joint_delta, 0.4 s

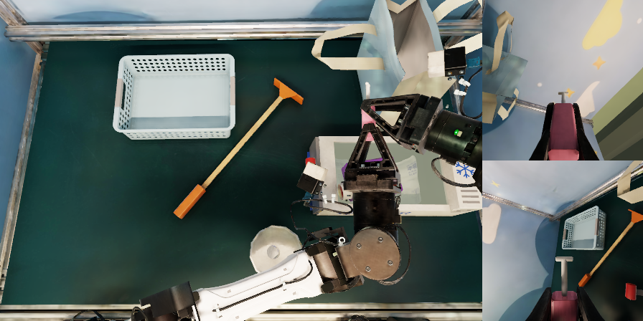R joints -4 83 89 -43 -53 35, 381 -201 362, 54 76 -37, 13 -51 -85, 24. L joints -70 136 120 40 -68 -98, 342 -197 354, 99 -2 15, -12 50 86, 24. Camera 150 -1 853, 29 1 -96, 0 -100 -1

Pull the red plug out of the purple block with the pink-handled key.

R500500501500500500525 L502501500499502499476
